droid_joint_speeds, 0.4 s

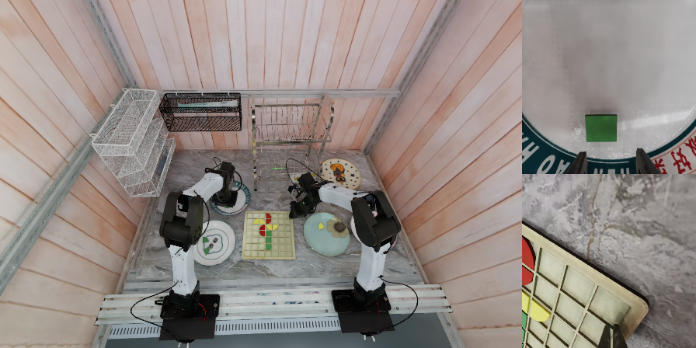R joints 22 113 73 -39 -25 6, 335 -92 19, -2 46 -89, 31 -84 -44, 2. L joints -15 116 86 -53 0 -5, 393 198 35, 10 -3 -99, -18 -98 1, 35. Camera -107 68 892, 62 -3 -78, -3 -100 1

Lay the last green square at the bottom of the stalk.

[-0.01, 0.00, 0.00, 0.00, 0.00, -0.01, 0.99, 0.00, 0.00, 0.00, -0.01, 0.00, 0.01, 0.63]
